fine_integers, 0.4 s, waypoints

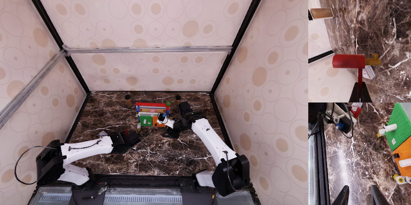R 232 -117 196, 5 66 -75, 95 -26 -17, 34. L 244 159 121, 67 33 -66, -66 -13 -74, 4. Camera -121 -72 885, 64 2 -77, 2 -100 -1
23216,-11731,19622,-20510,-14611,-6057,3365,24383,15919,12076,-18723,14095,-4761,409

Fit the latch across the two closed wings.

22614,-5967,19022,-19297,-16318,-2968,3368,22035,12996,13146,-15308,15762,-5151,0
